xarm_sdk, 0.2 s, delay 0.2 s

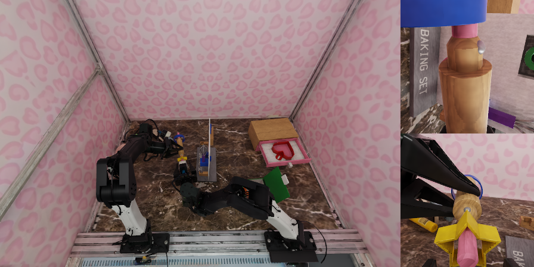R 304 146 132, 98 18 -2, 18 -98 2, 56. L 372 167 161, 17 -87 -46, 11 -45 89, 28. Camera -114 59 873, 64 1 -77, -1 -100 -2
right.set_servo_cartesian([304.1, 146.0, 132.4, 129.0, -88.2, 61.2])
right.set_gripper_position(518)
left.set_servo_cartesian([372.3, 167.2, 161.0, 117.5, 1.0, 11.6])
left.set_gripper_position(256)

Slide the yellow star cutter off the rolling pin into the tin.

right.set_servo_cartesian([310.1, 150.1, 136.0, 129.9, -88.3, 60.8])
right.set_gripper_position(525)
left.set_servo_cartesian([372.1, 167.1, 161.3, 117.5, 1.0, 11.6])
left.set_gripper_position(212)
